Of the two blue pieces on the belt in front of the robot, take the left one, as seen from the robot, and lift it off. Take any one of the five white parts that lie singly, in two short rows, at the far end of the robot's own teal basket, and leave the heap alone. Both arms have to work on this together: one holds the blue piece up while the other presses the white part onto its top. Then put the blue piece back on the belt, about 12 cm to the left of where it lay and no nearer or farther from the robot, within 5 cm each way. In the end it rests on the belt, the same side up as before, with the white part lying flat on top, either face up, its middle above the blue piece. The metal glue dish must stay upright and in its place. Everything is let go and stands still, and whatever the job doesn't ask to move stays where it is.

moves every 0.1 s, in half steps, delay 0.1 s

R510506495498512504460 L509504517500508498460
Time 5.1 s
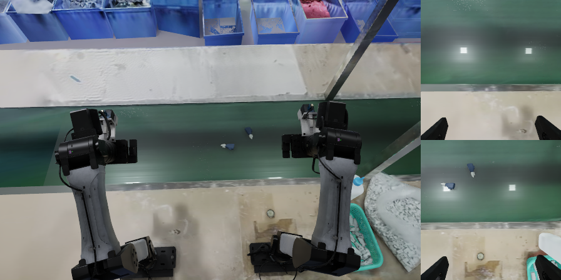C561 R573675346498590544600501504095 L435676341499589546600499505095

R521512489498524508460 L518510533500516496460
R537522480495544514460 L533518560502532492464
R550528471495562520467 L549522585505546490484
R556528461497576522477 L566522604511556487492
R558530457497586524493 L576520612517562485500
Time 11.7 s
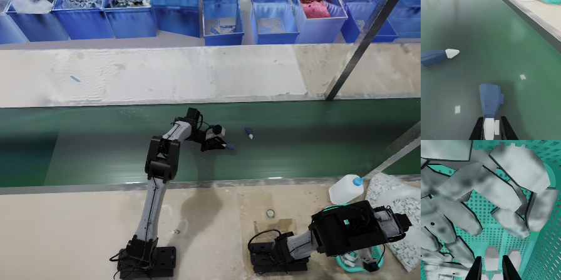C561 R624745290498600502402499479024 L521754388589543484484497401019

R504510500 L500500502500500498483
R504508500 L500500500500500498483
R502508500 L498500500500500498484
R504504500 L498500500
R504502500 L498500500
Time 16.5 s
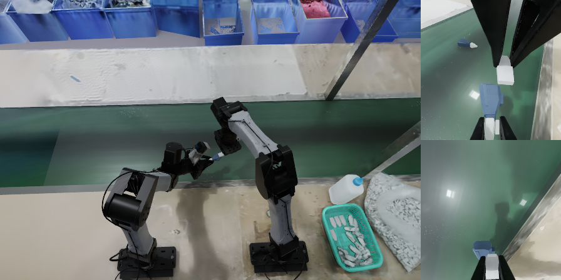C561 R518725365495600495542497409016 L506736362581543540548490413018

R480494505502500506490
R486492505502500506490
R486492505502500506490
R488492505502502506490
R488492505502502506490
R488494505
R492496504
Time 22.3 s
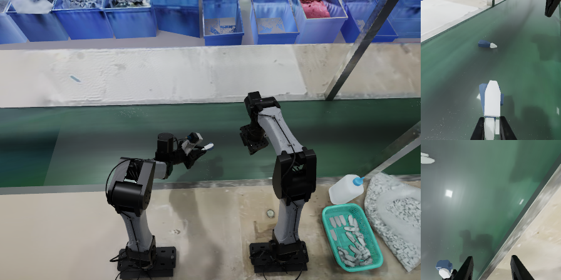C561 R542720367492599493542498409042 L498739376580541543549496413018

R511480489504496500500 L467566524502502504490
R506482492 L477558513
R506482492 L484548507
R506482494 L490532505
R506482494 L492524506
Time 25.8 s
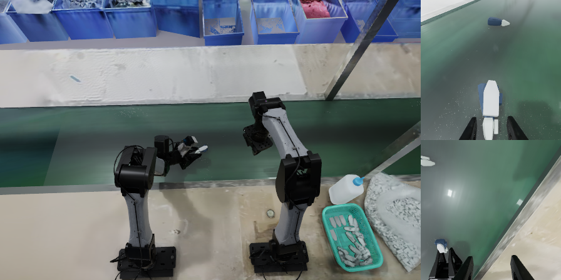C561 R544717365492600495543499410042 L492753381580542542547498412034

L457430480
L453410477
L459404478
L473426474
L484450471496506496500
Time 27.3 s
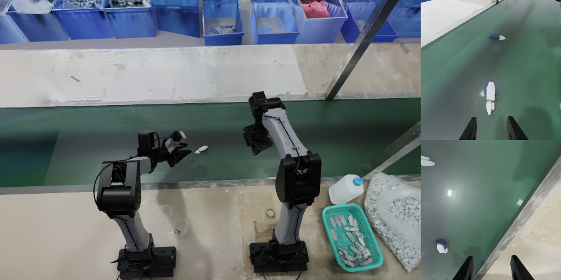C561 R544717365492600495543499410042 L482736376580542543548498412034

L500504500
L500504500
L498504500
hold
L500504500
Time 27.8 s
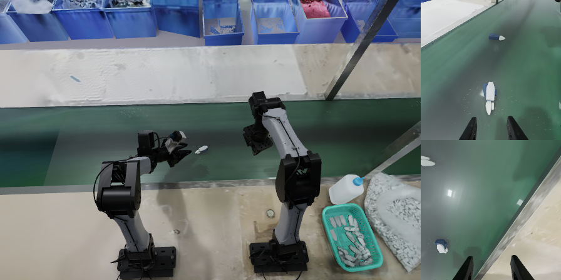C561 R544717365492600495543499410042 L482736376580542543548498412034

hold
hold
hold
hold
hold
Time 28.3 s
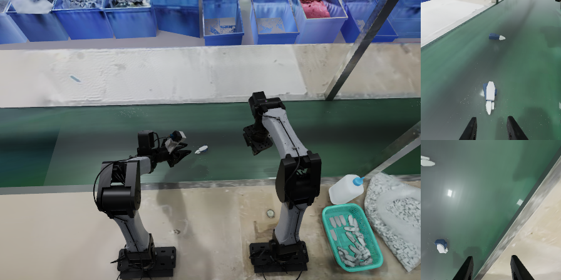C561 R544717365492600495543499410042 L482736376580542543548498412034

hold
hold
hold
hold
hold
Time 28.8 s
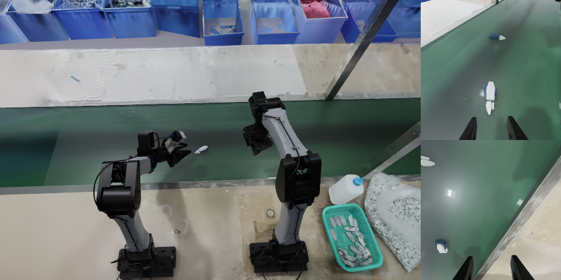C561 R544717365492600495543499410042 L482736376580542543548498412034

done
